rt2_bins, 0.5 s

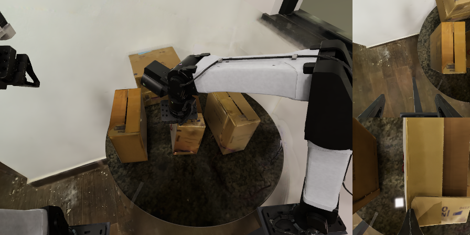R 307 -4 217, 37 -1 -93, 0 -100 1, 0. L 275 359 417, 44 1 -90, 0 -100 -1, 69. Camera -76 36 678, 64 -6 -76, -9 -100 0

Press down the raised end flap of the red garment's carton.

0 123 123 116 130 127 129 255 128 128 128 128 128 128 66
